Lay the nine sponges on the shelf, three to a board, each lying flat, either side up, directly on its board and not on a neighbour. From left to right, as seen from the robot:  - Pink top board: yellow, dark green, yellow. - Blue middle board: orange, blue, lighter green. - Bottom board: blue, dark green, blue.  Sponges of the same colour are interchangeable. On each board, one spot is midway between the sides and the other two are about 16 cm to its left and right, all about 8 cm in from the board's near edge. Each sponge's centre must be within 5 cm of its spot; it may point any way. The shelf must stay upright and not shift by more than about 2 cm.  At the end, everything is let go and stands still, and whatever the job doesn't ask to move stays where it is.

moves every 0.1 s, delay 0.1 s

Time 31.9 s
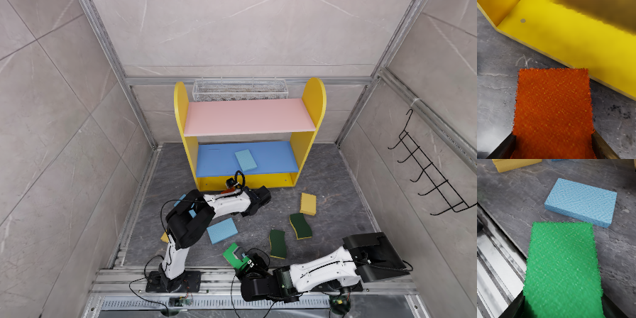C550 R504711295448567553571498570056 L497709361466574558586499552057

hold
hold
hold
hold
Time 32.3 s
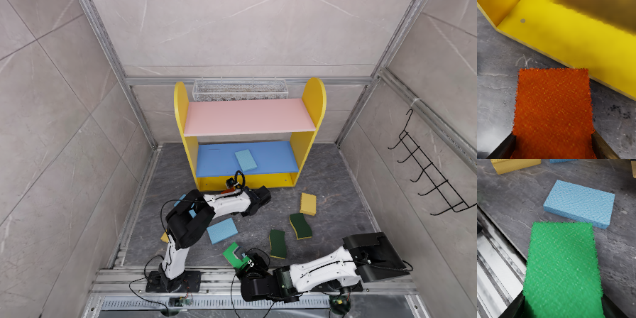C550 R504711295449566554571498570056 L497709361466574558586499552057

R507501502500502500500 L499496497500503500500
R513501505500505501500 L497491495501505501500
R533500513501513501500 L490473491503512502500
R551499520502520501500 L483458487505517503500
R569496531502525500500 L478446489507519504500
R578493539502528499500 L477442495510520505500
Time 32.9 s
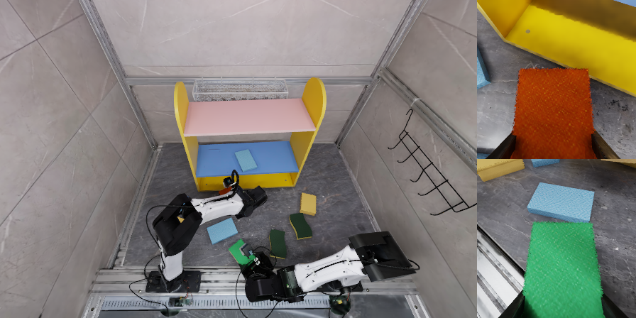C550 R511709298453565560579500561056 L493700358472573562590498543057

R582489546500528497500 L476450508510518507500
R583486551499527495500 L474458518509517509500
R579483552497522492500 L473466539509515509500
R576482550495517490500 L475471552508516508500
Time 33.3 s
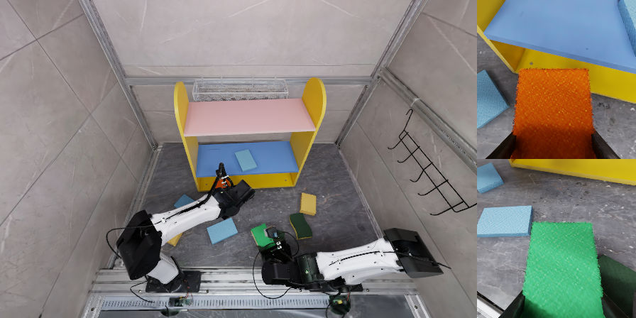C550 R531701312468563571593506536056 L486683360483566573596496527057

R567483545492510488500 L481478563506517506500
R556484538489503487500 L489481569506519503500
R542481536487498488500 L498483568506518501500
R531478536486494490500 L505485568507517500500
